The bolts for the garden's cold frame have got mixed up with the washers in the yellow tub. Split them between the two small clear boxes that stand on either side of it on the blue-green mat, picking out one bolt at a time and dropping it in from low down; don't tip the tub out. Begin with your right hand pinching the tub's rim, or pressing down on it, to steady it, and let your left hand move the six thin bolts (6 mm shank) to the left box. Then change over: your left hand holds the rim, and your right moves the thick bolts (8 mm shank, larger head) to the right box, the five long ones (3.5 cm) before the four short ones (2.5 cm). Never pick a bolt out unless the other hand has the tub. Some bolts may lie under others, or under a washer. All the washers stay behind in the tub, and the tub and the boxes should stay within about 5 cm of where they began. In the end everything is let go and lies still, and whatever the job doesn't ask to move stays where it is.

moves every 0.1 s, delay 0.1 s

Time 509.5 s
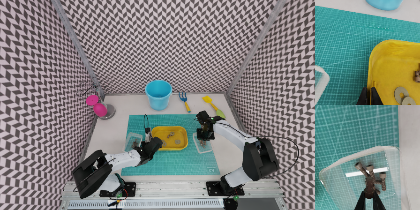C551 R571709344507599511599494489012 L487707343508562578598483504006

R497506505502499504500
R497506505502499504500
R497507504501499504500
R498507504501499504500
R498506504501499503500
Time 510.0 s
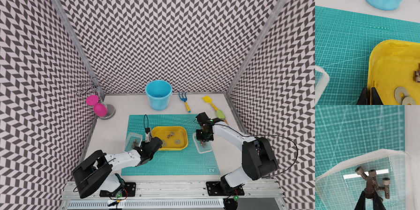C551 R571712344506599513599495490012 L487707343508562578598483504006

R498503503501499503500
R498500503501499503500
R498499503501499503500
R498498502501499503500
R498498502501499503500
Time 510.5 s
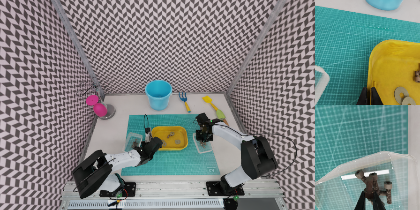C551 R571714345506599513599495490012 L487707343508562578598483504006

R498498501500499503500
R498498502500499503500
R498498502500499503500
R498498502500499503500
R498497502501499503500
R498497502501499503500
R498497502
R499497502
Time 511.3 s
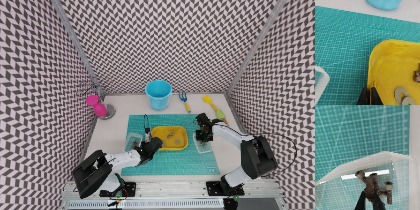C551 R571714345505599513599496490012 L487707343508562578598483504006

R499497502501500502514
R499497502501500502511
R499497501501500502506
R499497501
R499497501
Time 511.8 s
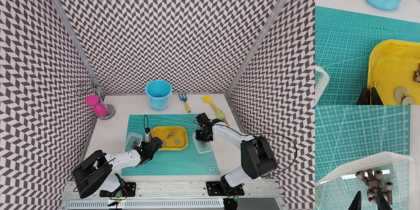C551 R570714345505599513599497490023 L487707343508562578598483504006

R499497501
R499480501
R499462501
R490444503501501502500
R481432504502502502500
